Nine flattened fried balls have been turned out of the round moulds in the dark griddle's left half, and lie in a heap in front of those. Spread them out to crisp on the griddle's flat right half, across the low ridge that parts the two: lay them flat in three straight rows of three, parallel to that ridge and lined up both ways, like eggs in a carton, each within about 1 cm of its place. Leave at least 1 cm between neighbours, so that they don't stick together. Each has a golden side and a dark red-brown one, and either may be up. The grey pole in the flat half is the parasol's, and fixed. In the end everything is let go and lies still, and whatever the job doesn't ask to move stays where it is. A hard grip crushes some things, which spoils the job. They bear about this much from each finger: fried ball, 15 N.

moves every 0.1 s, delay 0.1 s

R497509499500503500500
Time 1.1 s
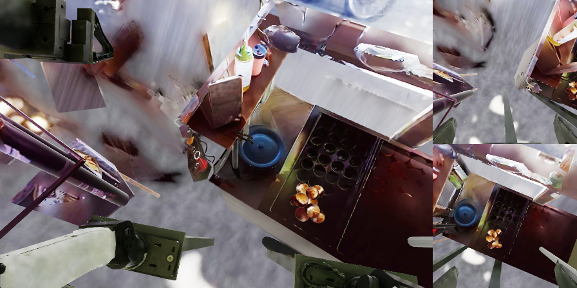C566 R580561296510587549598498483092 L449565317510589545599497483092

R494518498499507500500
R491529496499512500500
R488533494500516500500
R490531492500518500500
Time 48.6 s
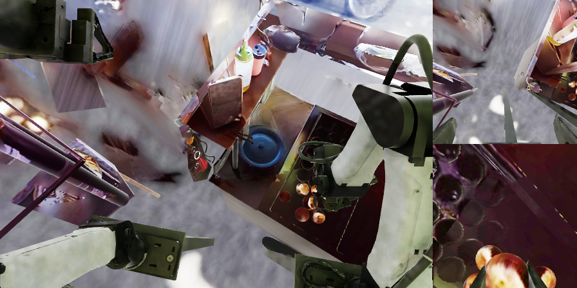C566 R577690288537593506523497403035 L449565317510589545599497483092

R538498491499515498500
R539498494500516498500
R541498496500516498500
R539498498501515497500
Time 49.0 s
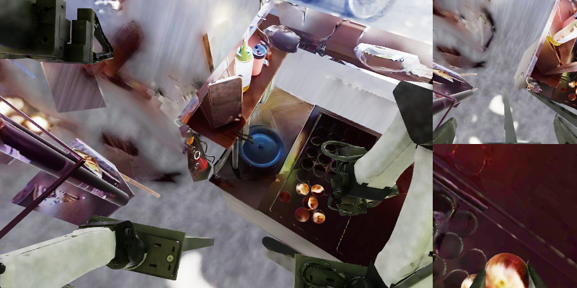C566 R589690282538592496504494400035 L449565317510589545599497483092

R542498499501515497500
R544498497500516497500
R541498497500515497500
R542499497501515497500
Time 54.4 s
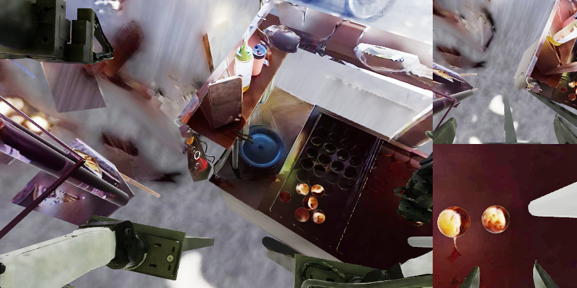C566 R629688274534590472447494415050 L449565317510589545599497483092

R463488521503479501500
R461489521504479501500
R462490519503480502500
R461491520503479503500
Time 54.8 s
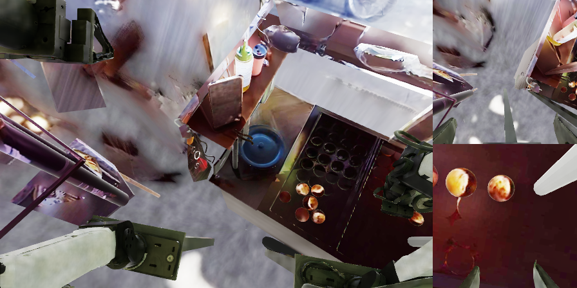C566 R618687278539590480465495407050 L449565317510589545599497483092

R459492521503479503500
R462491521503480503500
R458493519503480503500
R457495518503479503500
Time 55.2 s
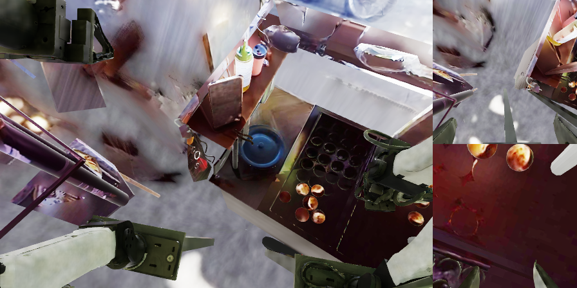C566 R606686283542590489484495401050 L449565317510589545599497483092

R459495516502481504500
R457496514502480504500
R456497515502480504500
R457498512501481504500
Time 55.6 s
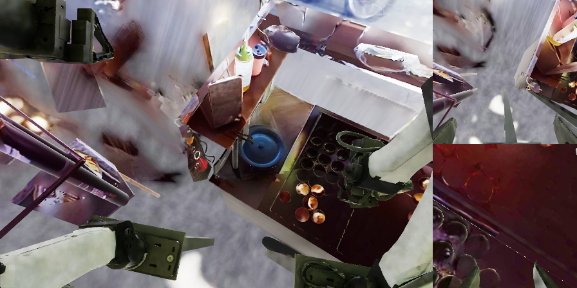C566 R594687288542591498503497400050 L449565317510589545599497483092

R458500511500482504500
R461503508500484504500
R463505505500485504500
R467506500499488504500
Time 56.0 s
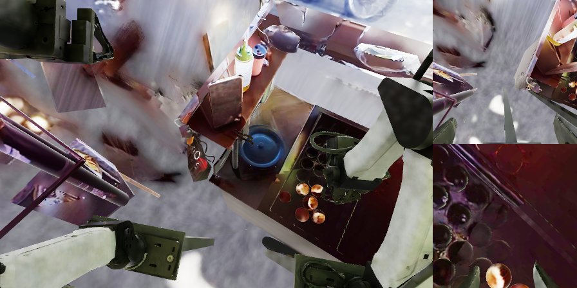C566 R582687293541591508521499402050 L449565317510589545599497483092

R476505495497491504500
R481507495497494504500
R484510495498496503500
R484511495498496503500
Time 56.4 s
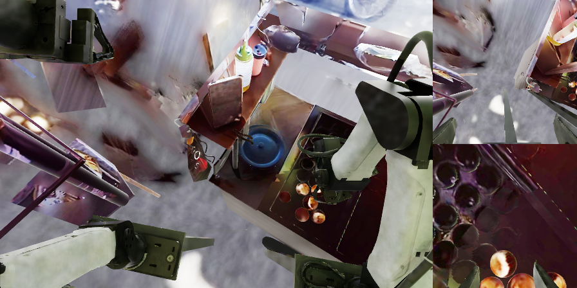C566 R577689293540591510528498404050 L449565317510589545599497483092

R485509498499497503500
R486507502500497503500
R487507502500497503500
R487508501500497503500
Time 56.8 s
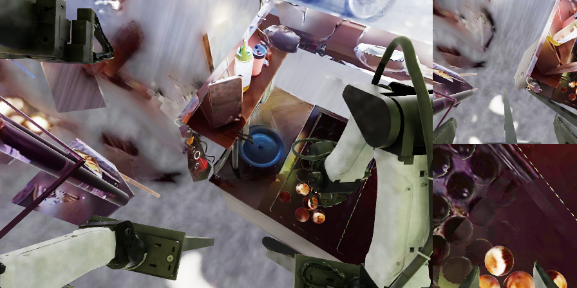C566 R574692292539591509530496405050 L449565317510589545599497483092

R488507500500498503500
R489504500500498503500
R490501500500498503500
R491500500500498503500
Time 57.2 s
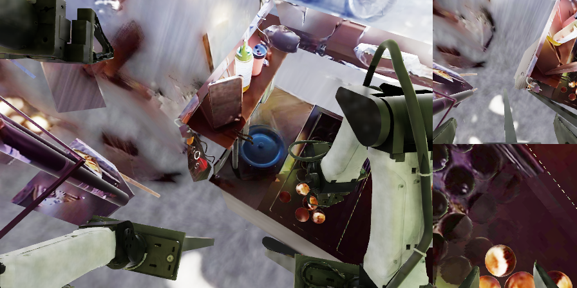C566 R573694292539592509530496405050 L449565317510589545599497483092

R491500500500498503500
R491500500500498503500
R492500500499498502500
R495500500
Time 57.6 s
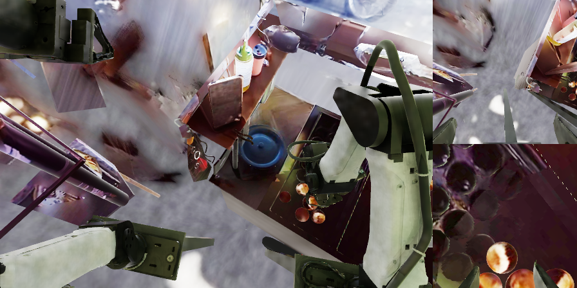C566 R572694293538592509531497405050 L449565317510589545599497483092

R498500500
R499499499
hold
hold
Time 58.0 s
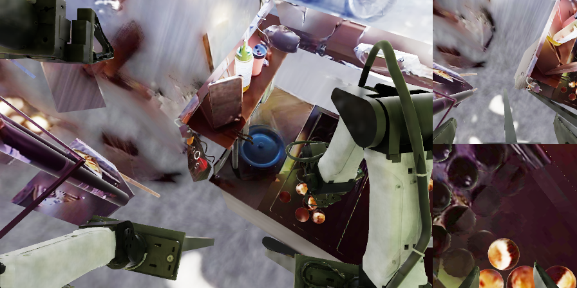C566 R571694293537592509532497405050 L449565317510589545599497483092

R500508504
R500515506
R501516504
R501517496
R501515497
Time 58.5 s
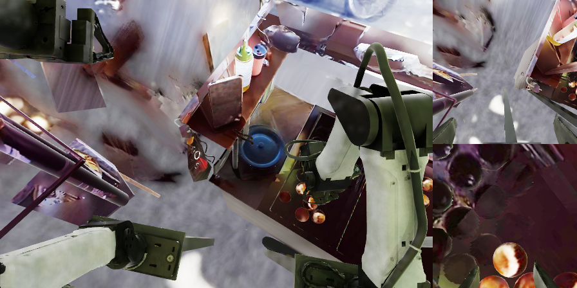C566 R571697295537592509532497405050 L449565317510589545599497483092

R501515498
R501513498
R501512498
R501512498
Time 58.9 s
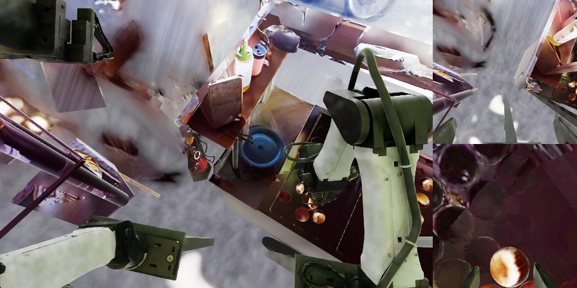C566 R571701294537592509532496405050 L449565317510589545599497483092

R501512497
R501511497
R501508497
R501506498
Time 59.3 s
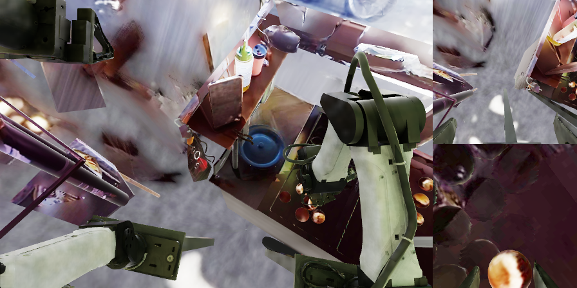C566 R571704294537592509532496405050 L449565317510589545599497483092

R501504498
R501504498
R501504498
R501504498
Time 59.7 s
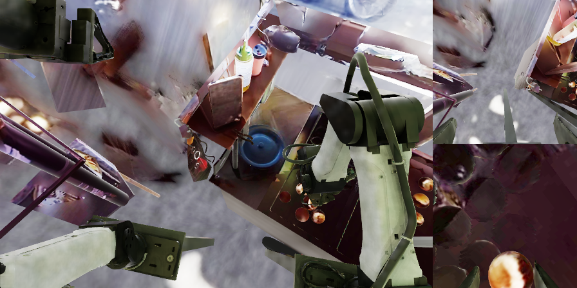C566 R571704294537592509532496405050 L449565317510589545599497483092

R501503498
hold
hold
hold
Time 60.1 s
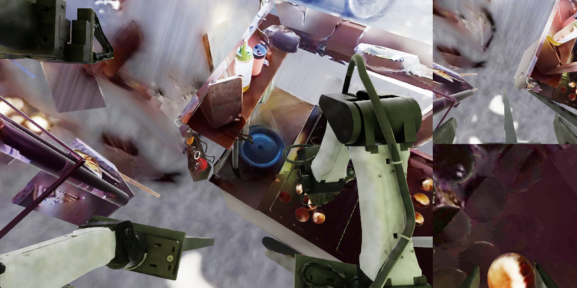C566 R571705295537592509532497405050 L449565317510589545599497483092

hold
R501500499500500500495
R501499500500500500495
R500500499500500500495
R501500499500500500495
R501500499500500500495
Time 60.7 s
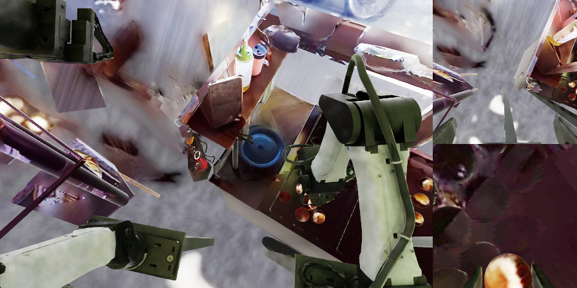C566 R571705295537592510532497405044 L449565317510589545599497483092

R500500498500500500495
R500500498500500500495
R500500497499500500495
R500500497499500500495
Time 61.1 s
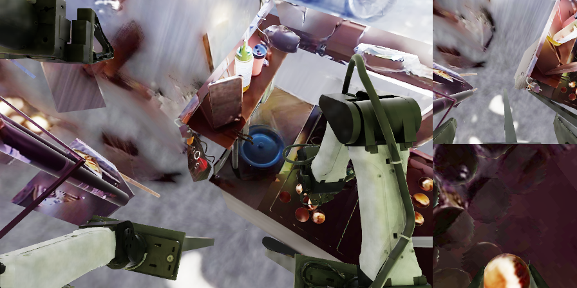C566 R571705295537592511532498405037 L449565317510589545599497483092

R500500497
R500500497
R500500497
R500500497
R500500498
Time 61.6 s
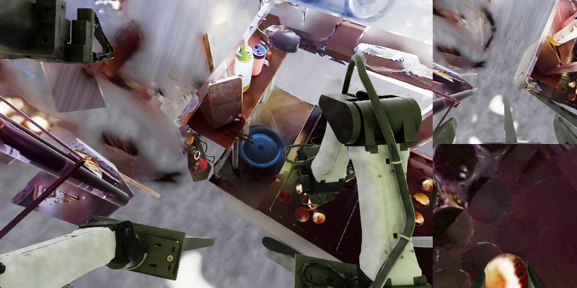C566 R571705295537592511532498405034 L449565317510589545599497483092

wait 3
R500494504501500500500
R500487509503500500500
R500480508
R499472510503500500500
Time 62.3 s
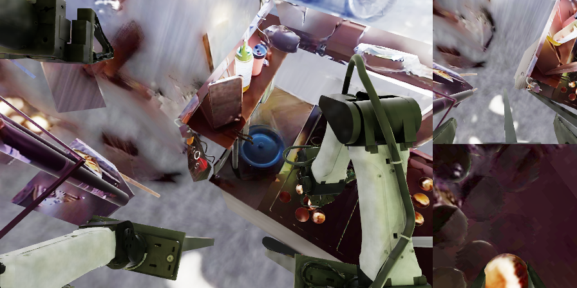C566 R571704293537592509532497405034 L449565317510589545599497483092

R499470511503500500500
R500472511503500500500
R500480510
R500487510503500500500
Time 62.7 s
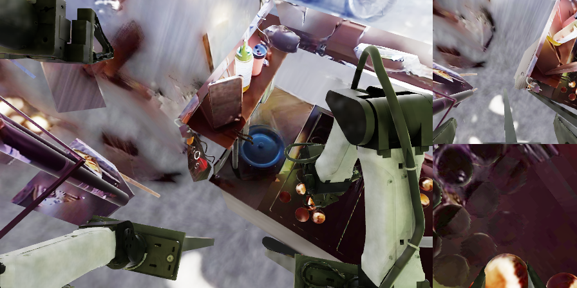C566 R571698292537593508532495405034 L449565317510589545599497483092

R499490512503500500500
R499491512504500500500
R499491514504500501500
R500491514504500500500
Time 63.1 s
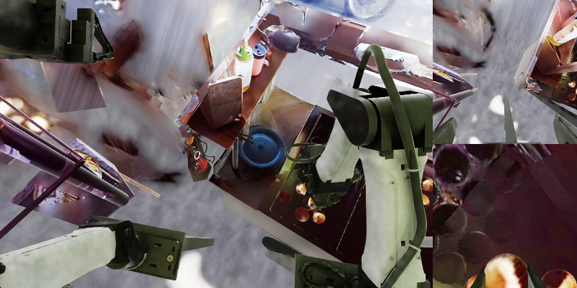C566 R571697291537593507532494405034 L449565317510589545599497483092

R499493513504500500500
R499496508
R500498504
R500499503
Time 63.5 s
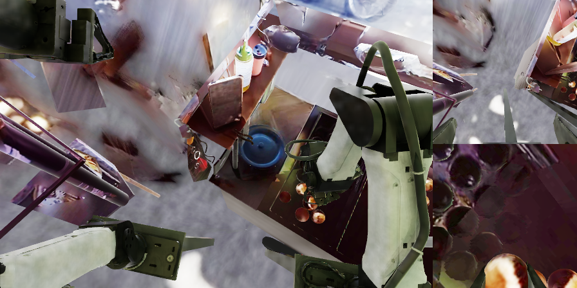C566 R571695294537592510532497405034 L449565317510589545599497483092

R500499503
R500500502
R500500502
hold
R509499503
R519497504
R531496504
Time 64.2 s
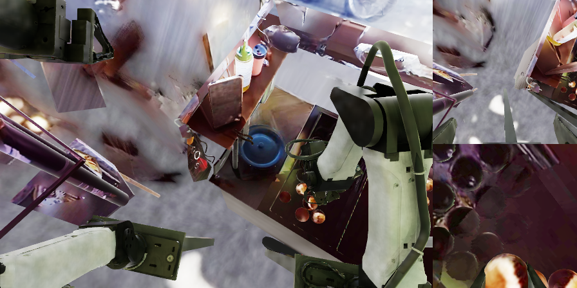C566 R572695294537592510532497405034 L449565317510589545599497483092

R539495507501498500500
R535495508501497500500
R535496507500495500500
R536496508501495500500
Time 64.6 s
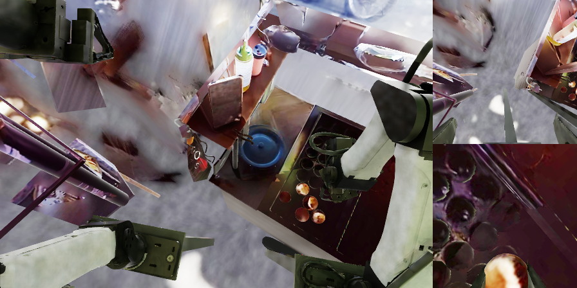C566 R584693295538592509529497404034 L449565317510589545599497483092

R538496509501495500500
R539495512502495500500
R540495514502495500500
R539496513502495500500
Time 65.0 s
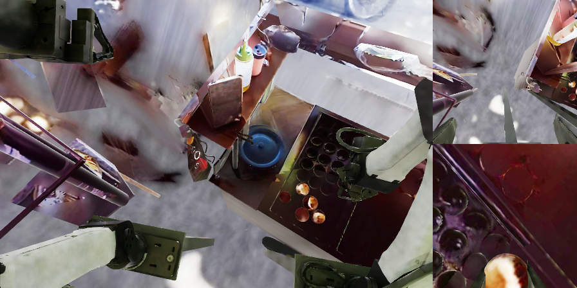C566 R597692296538592509529497404034 L449565317510589545599497483092

R540497513502495500500
R539498511501495501500
R538498510501495501500
R539499510501495500500
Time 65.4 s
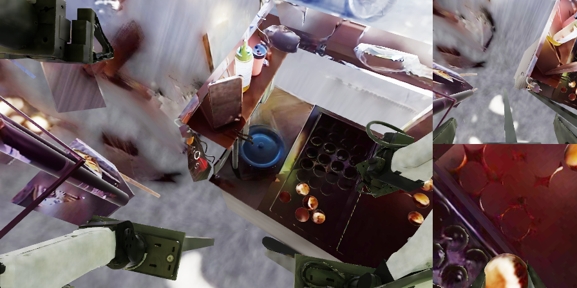C566 R611691300539591511529499404034 L449565317510589545599497483092

R539501510501495500500
R538503509501495501500
R537507507500496501500
R536513504500496502500
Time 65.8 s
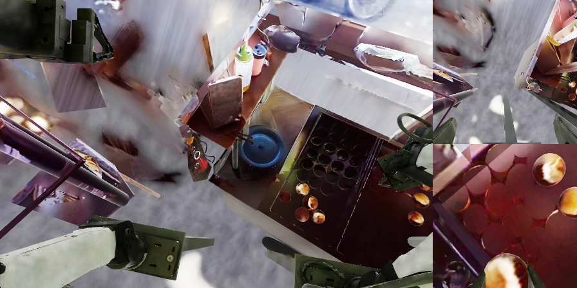C566 R626688304541590513531500405034 L449565317510589545599497483092

R533517502499496503500
R529526499498496504500
R524530499499496503500
R519531500499496503500
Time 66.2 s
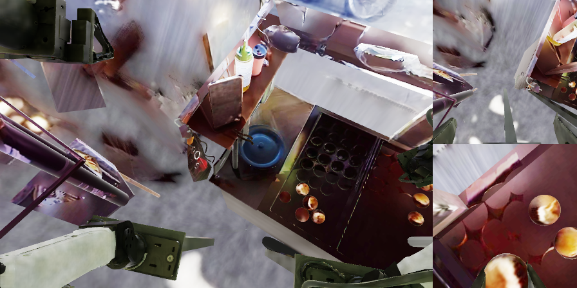C566 R640689306542590515531501405034 L449565317510589545599497483092

R511529497498497504500
R504528497499497504500
R499529497499498503500
R495530495499498503500
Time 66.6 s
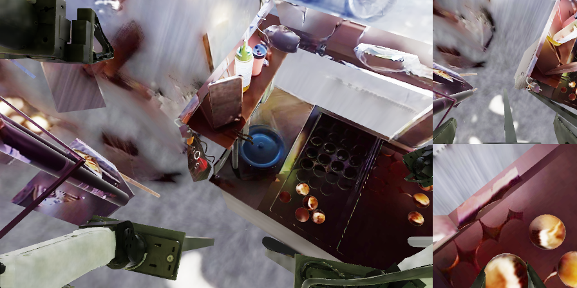C566 R645694307541590515533501406034 L449565317510589545599497483092

R495528495499499503500
R497525496
R498520498
R497520497
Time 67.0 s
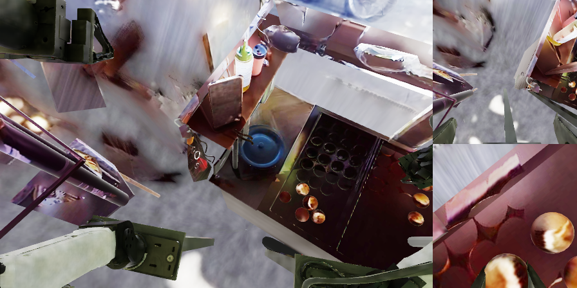C566 R645699307540590514533500406034 L449565317510589545599497483092

R497522497
R496524496
R496521496
R496518495
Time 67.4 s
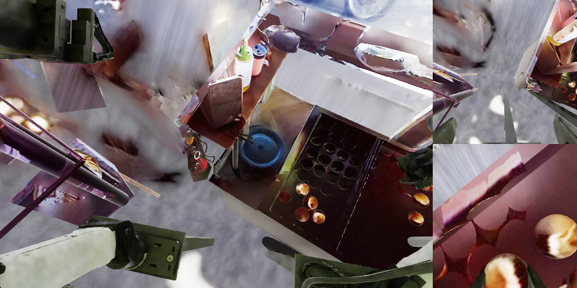C566 R645701307540590514533500406034 L449565317510589545599497483092

R497515496
R497515497
R496515496
R496515496
R495513495
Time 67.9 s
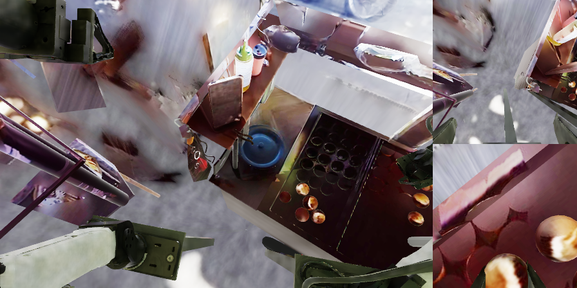C566 R645702307540590514533500406034 L449565317510589545599497483092

R497508497
R500502501
hold
hold
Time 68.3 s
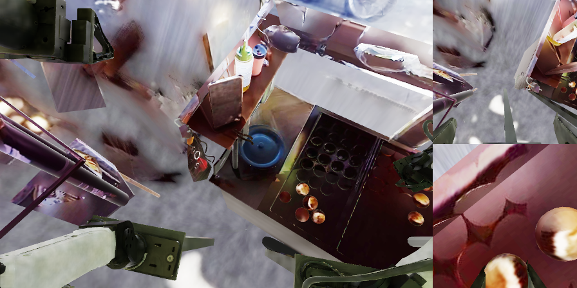C566 R644705306539591514534501406034 L449565317510589545599497483092

hold
hold
hold
R500501499500500500520
R500500499500500500520
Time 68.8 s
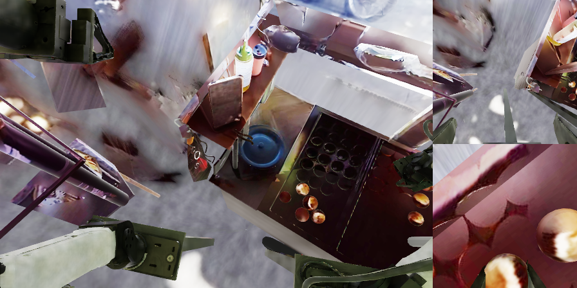C566 R644705306539591515534501406038 L449565317510589545599497483092

R499500499500500500510
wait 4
R499501499
R504488503501500499500
R508474508503500498500
R508465508503500498500
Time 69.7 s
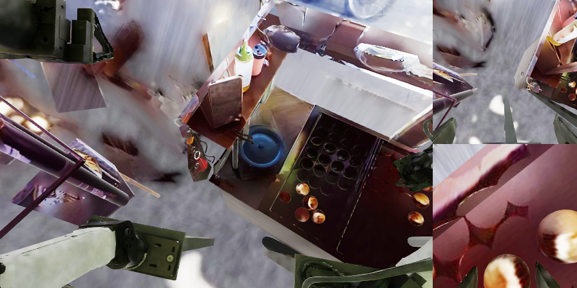C566 R644705306539591515534501406053 L449565317510589545599497483092

R509455509503500497500
R502445508503499497500
R491442503503499497500
R477454498502498498500
